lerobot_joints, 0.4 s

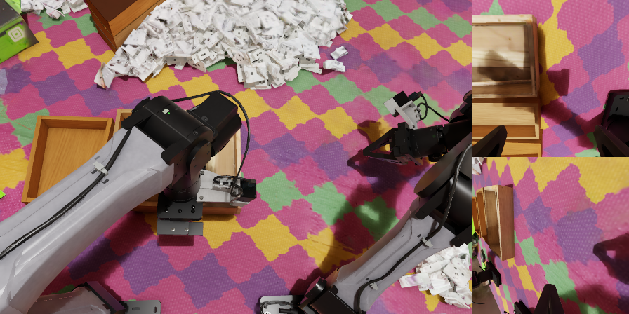R joints -43 125 99 -90 -37 -52, 312 -341 104, 17 68 -71, 7 -73 -68, 0. L joints -40 81 71 -79 0 52, 182 47 159, 1 0 -100, -100 3 -1, 91. Camera 0 8 716, 44 -9 -90, -3 -100 8
{"right_j1.pos": -43.2, "right_j2.pos": 124.5, "right_j3.pos": 99.0, "right_j4.pos": -89.5, "right_j5.pos": -37.4, "right_j6.pos": -52.1, "right_grip.pos": 0, "left_j1.pos": -40.3, "left_j2.pos": 81.1, "left_j3.pos": 70.9, "left_j4.pos": -78.9, "left_j5.pos": 0.2, "left_j6.pos": 51.5, "left_grip.pos": 99}

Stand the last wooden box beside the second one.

{"right_j1.pos": -43.2, "right_j2.pos": 124.5, "right_j3.pos": 99.0, "right_j4.pos": -89.5, "right_j5.pos": -37.4, "right_j6.pos": -52.1, "right_grip.pos": 0, "left_j1.pos": -40.4, "left_j2.pos": 80.4, "left_j3.pos": 72.0, "left_j4.pos": -79.3, "left_j5.pos": 1.7, "left_j6.pos": 52.0, "left_grip.pos": 100}
